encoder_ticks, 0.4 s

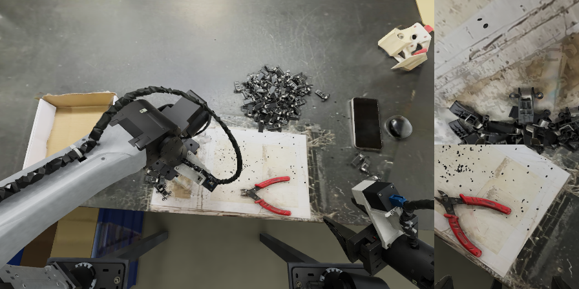R joints -8 36 44 -65 -23 -31, 171 -266 168, 54 32 -78, 51 -86 0, 69. L joints -40 112 87 -64 0 87, 288 73 69, 3 -1 -100, -80 60 -3, 31. Camera 178 -22 571, 30 1 -95, 2 -100 0
1962,2458,2548,1303,1786,1691,69,1596,3322,3039,1325,2043,3039,31

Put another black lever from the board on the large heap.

1962,2458,2548,1303,1786,1691,70,1602,3294,3025,1286,2045,3043,32
